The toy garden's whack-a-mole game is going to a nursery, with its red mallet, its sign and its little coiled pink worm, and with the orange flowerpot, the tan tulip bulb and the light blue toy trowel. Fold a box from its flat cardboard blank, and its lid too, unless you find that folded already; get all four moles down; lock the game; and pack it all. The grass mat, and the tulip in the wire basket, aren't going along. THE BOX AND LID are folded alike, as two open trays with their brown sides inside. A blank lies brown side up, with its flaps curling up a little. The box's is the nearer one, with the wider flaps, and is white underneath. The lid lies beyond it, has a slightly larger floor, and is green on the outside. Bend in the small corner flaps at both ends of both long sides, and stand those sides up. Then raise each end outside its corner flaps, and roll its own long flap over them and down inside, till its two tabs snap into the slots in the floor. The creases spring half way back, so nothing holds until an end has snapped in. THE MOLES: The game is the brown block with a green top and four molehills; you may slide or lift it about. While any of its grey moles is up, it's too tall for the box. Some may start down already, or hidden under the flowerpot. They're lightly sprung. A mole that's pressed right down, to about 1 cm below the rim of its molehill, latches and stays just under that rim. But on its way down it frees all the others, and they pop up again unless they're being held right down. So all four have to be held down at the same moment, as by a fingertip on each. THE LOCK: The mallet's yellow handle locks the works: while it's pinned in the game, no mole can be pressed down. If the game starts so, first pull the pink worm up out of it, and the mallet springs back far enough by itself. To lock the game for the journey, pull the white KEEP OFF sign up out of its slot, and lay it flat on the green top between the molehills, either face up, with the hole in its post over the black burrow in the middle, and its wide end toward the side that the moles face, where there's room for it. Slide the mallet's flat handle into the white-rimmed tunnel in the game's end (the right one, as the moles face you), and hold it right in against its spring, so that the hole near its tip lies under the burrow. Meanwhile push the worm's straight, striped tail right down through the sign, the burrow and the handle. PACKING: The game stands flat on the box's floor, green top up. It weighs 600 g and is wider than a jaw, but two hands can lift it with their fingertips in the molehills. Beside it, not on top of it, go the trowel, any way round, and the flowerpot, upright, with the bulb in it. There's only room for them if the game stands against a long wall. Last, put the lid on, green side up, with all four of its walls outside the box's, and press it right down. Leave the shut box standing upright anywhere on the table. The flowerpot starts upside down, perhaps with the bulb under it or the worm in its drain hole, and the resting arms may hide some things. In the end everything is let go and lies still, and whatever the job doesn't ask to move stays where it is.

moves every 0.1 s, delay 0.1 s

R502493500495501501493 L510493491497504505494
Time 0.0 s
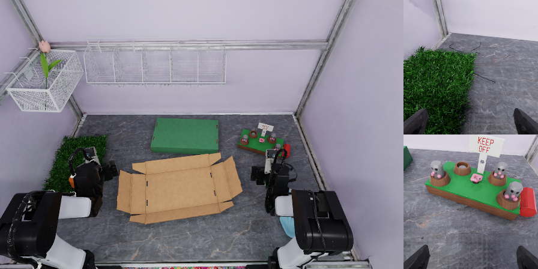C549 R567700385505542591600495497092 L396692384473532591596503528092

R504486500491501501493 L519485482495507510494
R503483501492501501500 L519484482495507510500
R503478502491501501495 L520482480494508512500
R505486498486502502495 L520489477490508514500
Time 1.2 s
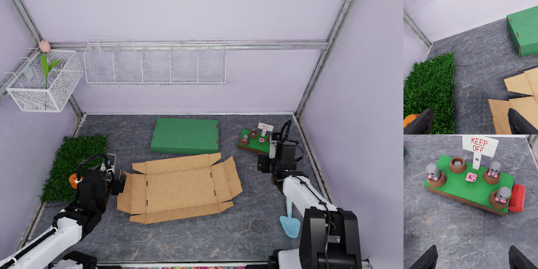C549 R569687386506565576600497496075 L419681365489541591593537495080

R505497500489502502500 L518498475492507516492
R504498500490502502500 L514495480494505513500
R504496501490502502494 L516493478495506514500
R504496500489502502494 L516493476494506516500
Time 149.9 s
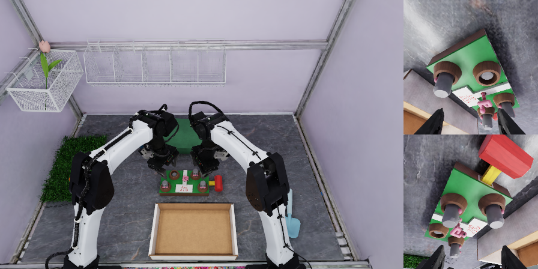C549 R498689368478597489546501411059 L469690370519597488551501586057

R498515498496499498500 L499503498
R498515498496499498500 L498503498
R498515498496499498500 L499502499
R498515498497499498500 L499502499
R498515499497500498500 L499502499
R498513498497500499500 L499502499
R498511498 L499502499
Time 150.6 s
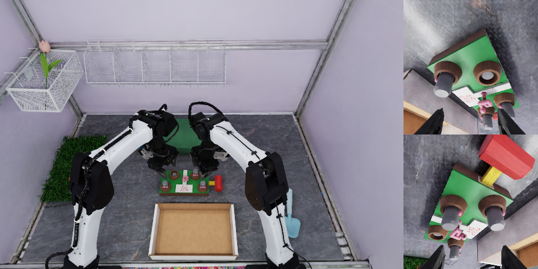C549 R498690368478597489546500411059 L469690370519597488551501586057

R499510497 L499502499
R499510498 L499502499
R499510498 L499502499
R499510498 L499502499
R499510498 L498502499
R499510498 L499502499
R499510498
R499507498
R500504498
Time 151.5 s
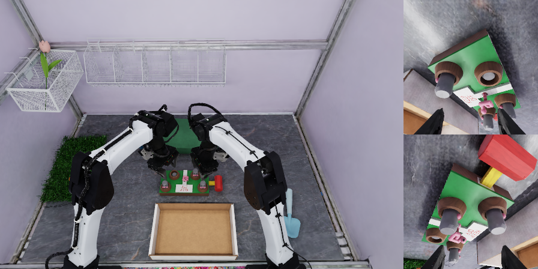C549 R498692368479597487546498411059 L469691369519597487551501586057

R500503498
R500503498
R498510497 L497507499500499500500
R496516497 L496514498
R497522497 L497518499
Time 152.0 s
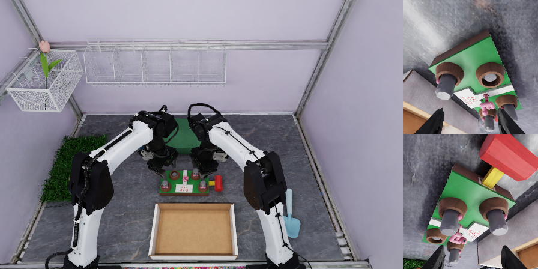C549 R497694368478597487547499412059 L468693368518597485551504586057

R498524498 L500517504502499498500
R499524500 L503514507504499498500
R499523501 L504513507504499498500
R499520500 L504510507504500498500
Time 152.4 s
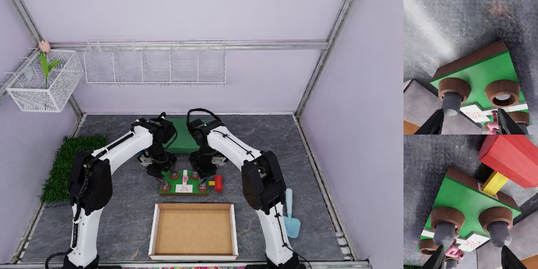C549 R497699367479597487547498412059 L467699367518597484550505587057

R500519500 L504509507504500498500
R500518500 L504508507503500498500
R500518500 L504509507503500499500
R500518500 L504511507503500499500
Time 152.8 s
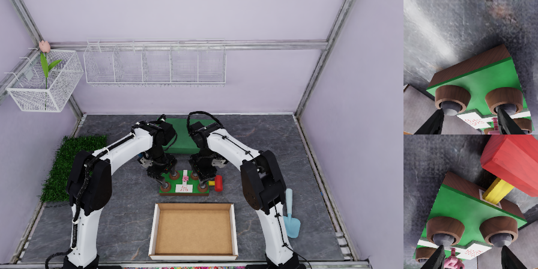C549 R497702367478597487547499412059 L467701367518597485550504587057

R500519500 L503513506
R500519500 L503514506
R500516500 L503513505
R500513500 L503513506
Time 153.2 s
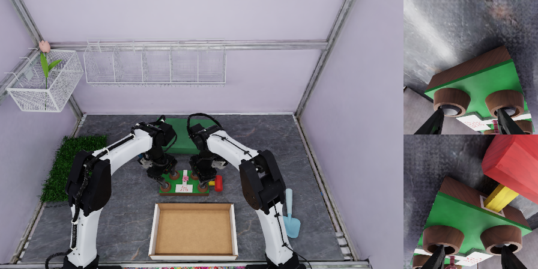C549 R497704367478597487547498412059 L467702367519597486550503587057

R500511500 L503513506
R500510499 L503513505
R500509499 L503513505
R500509499 L503513505
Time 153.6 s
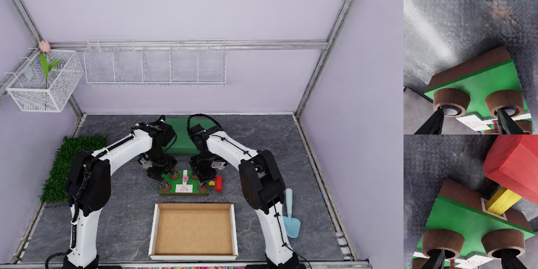C549 R497705368478597487547499412059 L467702367519597486549503587057

R500509499 L503513505
R501509499 L503513505
R501509499 L503512505
R500509499 L503513505
R500509499 L503509506
R500509499 L504506506
R501509499 L504502507
R500509499 L505499508
R500509499 L506495509
R501509499 L507494509
R500509499 L506499508
R500509499 L506503508
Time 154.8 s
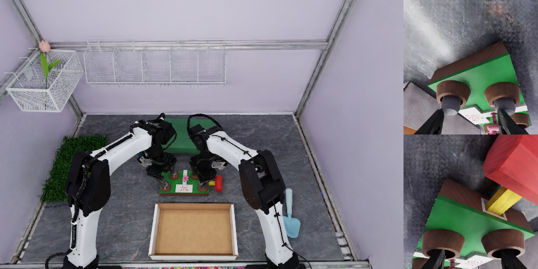C549 R497705368478597487547499412059 L467698367519597486549503587057

R501509499 L506506508
R500509499 L506506509
R500509499 L506506509
R501509499 L505506509
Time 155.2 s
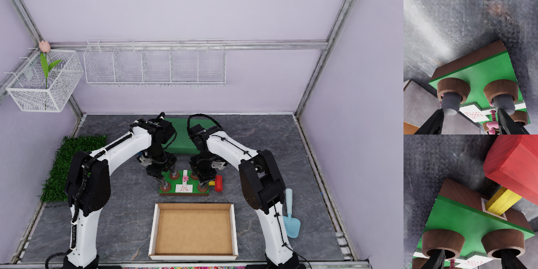C549 R497705368478597487547499412059 L467698367519597486549503587057

R500509499 L505508507
R500509499 L504508507
R500509499 L504509506
R500509499 L504509506
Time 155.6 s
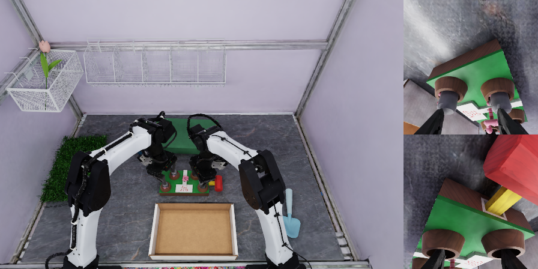C549 R497705368478597487547499412059 L467698368520597487549502587057

R501509499 L504509505
R500509499 L503509505
R500509499 L503509505
R500509499 L503509505
R500509499 L503509504
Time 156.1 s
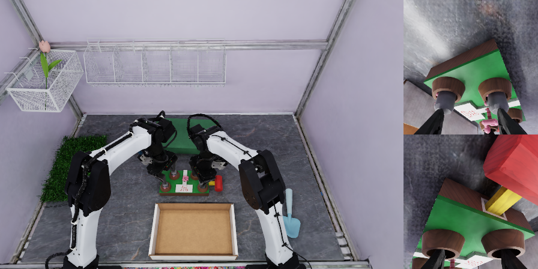C549 R497705368478597487547499412059 L468698368520597488549501587057

R501509499 L503509504
R500509499 L503509504
R500509499 L503509504
R500509499 L503509504
R501509499 L502508504
R501509499 L501505502
R500509499 L501502502
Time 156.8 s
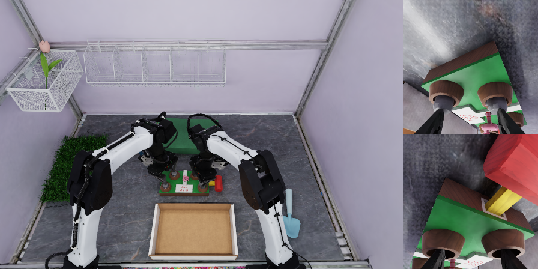C549 R497705368478597487547499412059 L468700369519597487549502587057

R500509499 L501501502
R501509499 L501501502
R501509499
R501509499
R500509499
R500509499
R501509499
R500509499
R500509499
R500509499
R501509499 L499503500
R500510499 L499506500
R500510499 L499508499
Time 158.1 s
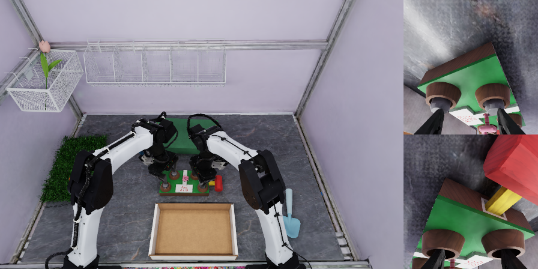C549 R497705368478597487547499412059 L468700370520597488549501587057

R500510499 L498511498
R500511499 L497514495
R501511499 L495515492496500502500
R500512499 L494514489496500502500
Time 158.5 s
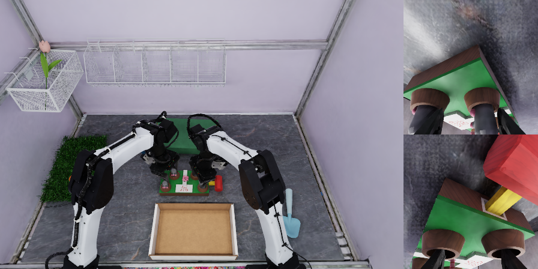C549 R497705368478597487547499412059 L470702372522597491549497587057

R500512499 L494515489496500502500
R501512499 L493516488495500503500
R501512499 L493515488495500503500
R500512499 L493515488494501503500
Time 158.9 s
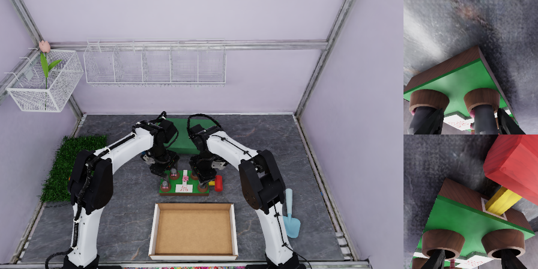C549 R497705368478597487547499412059 L470702372522597492549496587057

R501512499 L493516488494501503500
R501512499 L493515488494501503500
R501512499 L493515487494500503500
R500512499 L493515488494500503500
R500512499 L493515488494500503500
R501512499 L493515488494501503500
R501512499 L493515487494501503500
R500512499 L493507488494501503500
R500511499 L493498488494500503500
R501511499 L494489489495500503496
R501510499 L494480490495500503500
R501510499 L494473490495501503495
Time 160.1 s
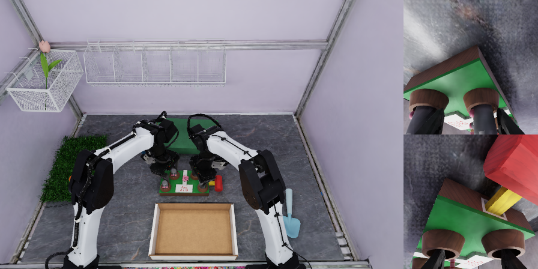C549 R497705368478597487547499412059 L470700373522597491549497587054

R501510499 L494469491496501502500
R501510499 L493477489496501502500
R500510499 L492488485495500503500
R500510499 L491496484495500503500
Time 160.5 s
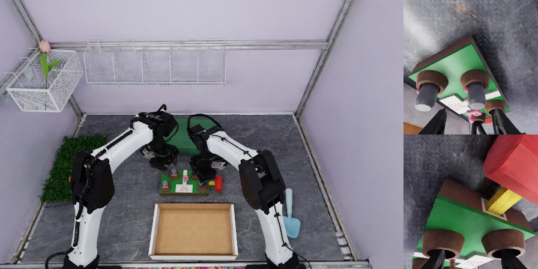C549 R497705368478597487547499412059 L470694373522597491549497587051

R500510499 L491497485496500502500
R501510499 L491497485496501502500
R501510499 L492499486497501501500
R500510499 L494498489
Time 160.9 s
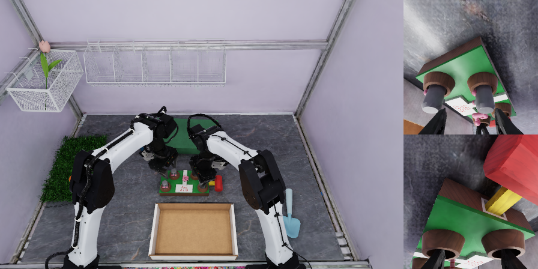C549 R497705368478597487547499412059 L469695372520597489549500587051

R501510499 L494499490
R501510499 L495498490
R500510499 L495498490
R500510499 L495498490
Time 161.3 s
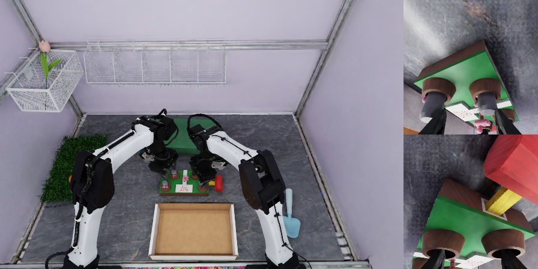C549 R497705368478597487547499412059 L469698371520597488549500587051

R501510499 L495497491
R501510499 L494498490
R500510499 L494499490
R500510499 L494499490
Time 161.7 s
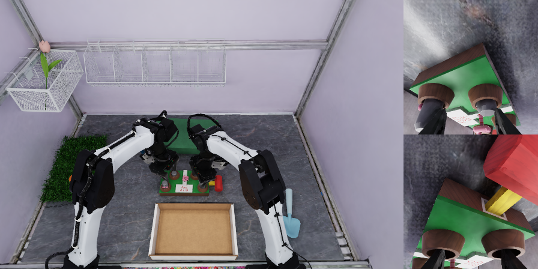C549 R497705368478597487547499412059 L469701372520597489549500587051

R501510499 L494496489
R501510499 L494495489
R500510499 L494493489
R501510499 L494492489
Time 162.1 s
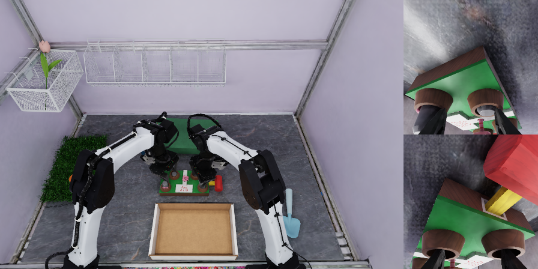C549 R497705368478597487547499412059 L469702372521597489549499587051

R501510499 L494492489
R500510499 L494492489
R500510499 L494492489
R501510499 L495492489
R501510499 L495493489497501501500
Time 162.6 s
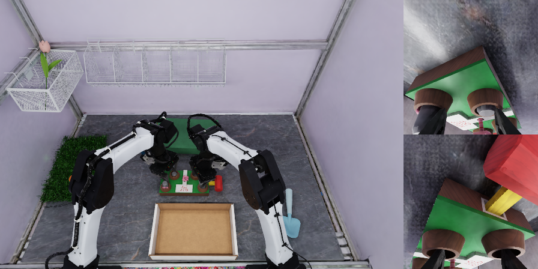C549 R497705368478597487547499412059 L469701372521597491549498587051

R501510499 L495496489496500502500
R500510499 L495499489496500502500
R501510499 L494499489496500502500
R501510499 L494499489496500502500
R501510499 L494499489495500502500
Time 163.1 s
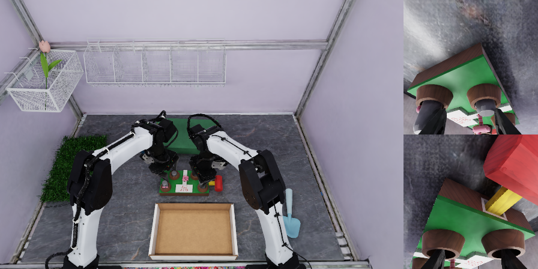C549 R497705368478597487547499412059 L469700372522597492549497587051

R500510499 L495499489495500502500
R501510499 L495499489495500502500
R500510499 L495499489495500502500
R500510499 L494499489495500503500
R501510499 L494499489495500503500
R501510499 L494499489496500502500
R501510499 L494499489495500502500
R500510499 L495499489495500502500
R500510499 L495499489495500502500
R501510499 L495499489495500503500
R501510499 L494499489495500503500
R501510499 L494490489495500502500
R500510499 L494481489495500502500
R501510499 L494473489495500502500
R501510499 L495467490496500502500
R501510499 L496475491497500502500
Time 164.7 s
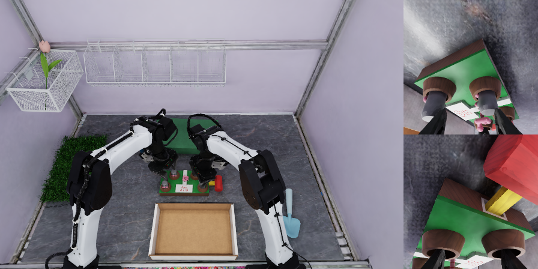C549 R497705368478597487547499412059 L468695370520597489549500587051

R501510499 L498483495
R501510499 L499490498
R501510499 L500490501
R501510499 L502490504
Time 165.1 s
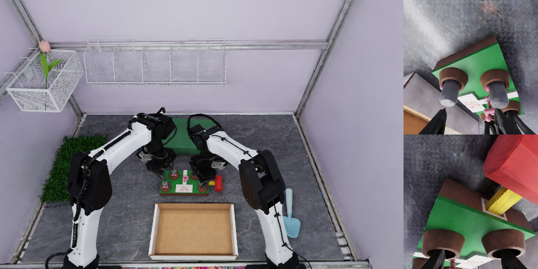C549 R497705368478597487547499412059 L467693368518597485549504587051

R501510499 L502490504
R501510499 L503490505503500498500
R501510499 L503491505503500498500
R501510499 L503490505503500498500
R501510499 L503490505503500498500
R501510499 L503491505503500498500
R501510499 L503490506503500498500
R501510499 L503491506503500498500
R501510499 L503491506503500498500
R501510499 L503491505503500498500
R501510499 L503491505503500498500
R501510499 L503491505503500498500
R501510499 L503491505503500498500
R501510499 L503491505503500498500
R501510499 L503492505503500499500
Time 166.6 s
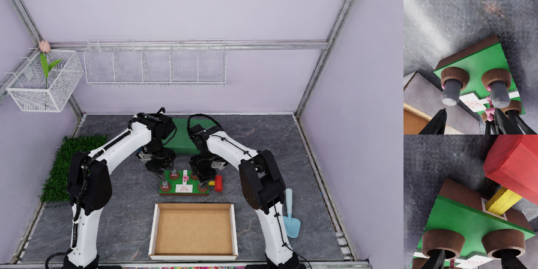C549 R497705368478597487547499412059 L467692368518597486549504587051

R501510499 L502493504
R501510499 L501496502
R501510499 L500498500
R501510499
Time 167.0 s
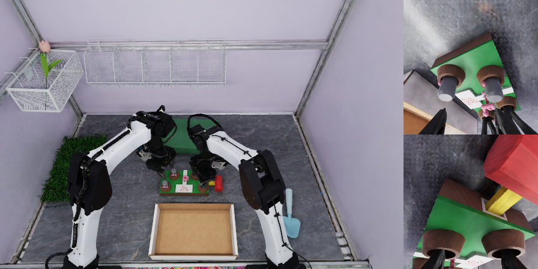C549 R497705368478597487547499412059 L467691369519597487549502587051

R501510499
R501510499
R501510499
R501510499
R501510499
R501510499 L500502500
R501510499 L500505500
R501510499 L500509500
R501510499 L500513500
R501510499 L500514501
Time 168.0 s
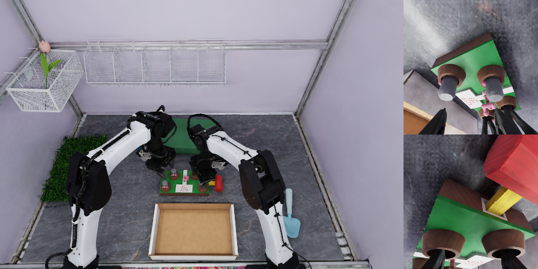C549 R497705368478597487547499412059 L467692369519597487549502587051

R501510499 L501513502
R501510499 L501512502
R501510499 L501512502
R501510499 L501513502
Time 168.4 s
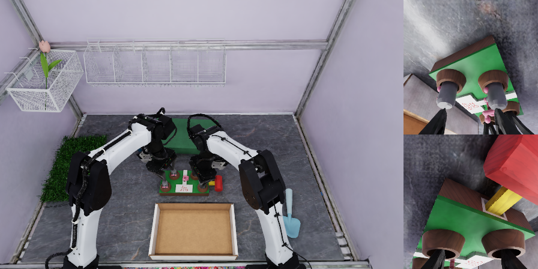C549 R497705368478597487547499412059 L467695368519597487549502587051

R501510499 L501512502
R501510499 L501512502
R501510499 L500513502
R501510499 L500514502
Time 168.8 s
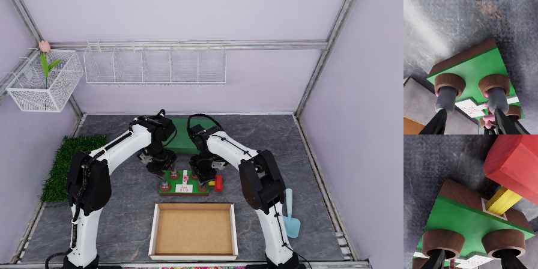C549 R497705368478597487547499412059 L467696369519597487549502587051

R501510499 L500516502
R501510499 L501514502
R501510499 L501512501
R501510499 L501510501
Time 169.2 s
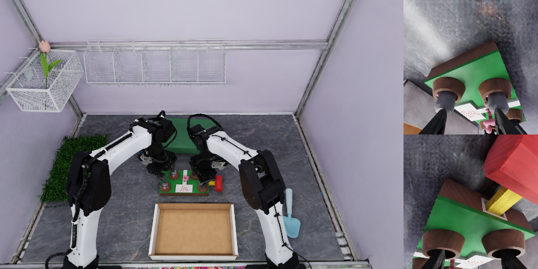C549 R497705368478597487547499412059 L467697369519597487549501587051

R501510499 L500510502
R501510499 L500509501
R501510499 L500509501
R501510499 L500509501
R501510499 L500509501
R501510499 L500509501
R501510499 L501508501
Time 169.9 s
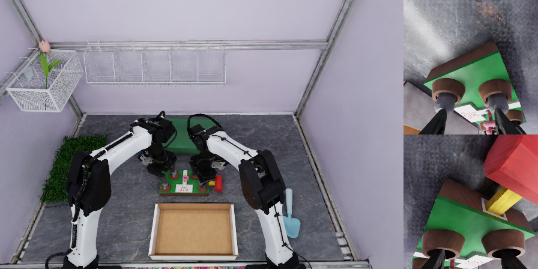C549 R497705368478597487547499412059 L467698369519597488549501587051

R501510499 L501506501
R501510499 L500504501
R501510499 L500504501
R501510499 L500504501
R501510499 L500504501
R501510499 L500504501
R501510499 L501504501
R501510499 L501504501
R501510499 L500504501
R501510499 L500504501
R501510499 L500504501
R501510499 L501504500
R501510499 L501504500
R501510499 L500504500
R501510499 L500504501
R501510499 L500506500
R501510499 L500509500
R501510499 L501511500
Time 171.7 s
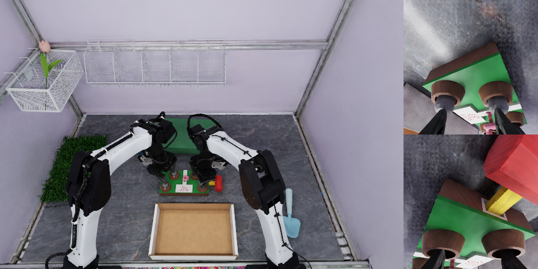C549 R497705368478597487547499412059 L467699369520597488549501587051

R501511499 L501512500
R501511499 L501512500
R501511499 L501513500
R501511499 L501513500
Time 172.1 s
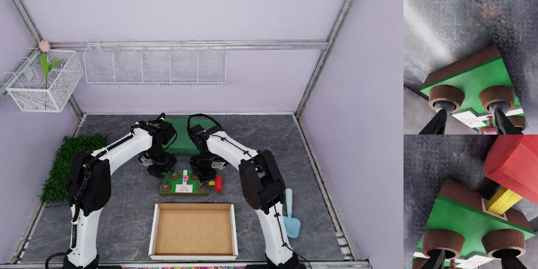C549 R497705368478597487547499412059 L467701369520597488549501587051

R501512499 L501514500
R501512499 L501515499
R501512499 L502515499
R501512499 L502513499
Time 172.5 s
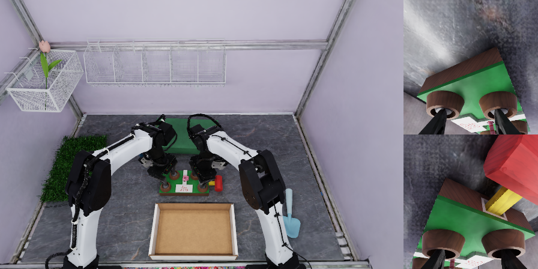C549 R497705368478597487547499412059 L467703369520597489549500587051

R501512499 L501511499
R501512499 L501510499
R501512499 L500510498
R501512499 L500510498
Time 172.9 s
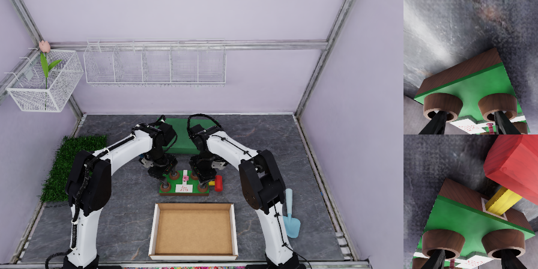C549 R497705368478597487547499412059 L468703369521597489549500587051

R501512499 L500510498
R501512499 L500509498
R501512499 L500509498
R501512499 L500509498
R501512499 L500509498
R501512499 L500509498
R501512499 L500509498
R501512499 L500509498
R501512499 L500509498
R501512499 L499508498
R501512499 L498506499
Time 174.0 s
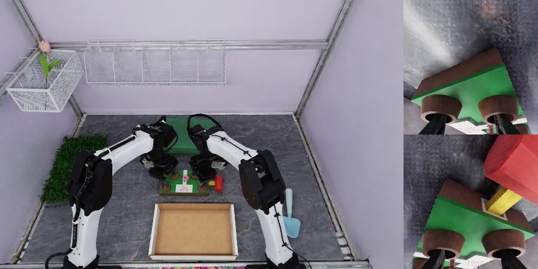C549 R497705368478597487547499412059 L468704369521597488549500587051

R501512499 L498504500
R501512499 L498504500
R501512499 L498504500
R501512499 L498504500
R501512499 L498504500
R501512499 L498504500
R501512499 L498504500
R501512499 L498504500
R501512499 L498504500
R501511499 L498505500
R501511499499500499494 L498505500
R501511499499500499494 L498505500
R501511498499500499493 L498505500
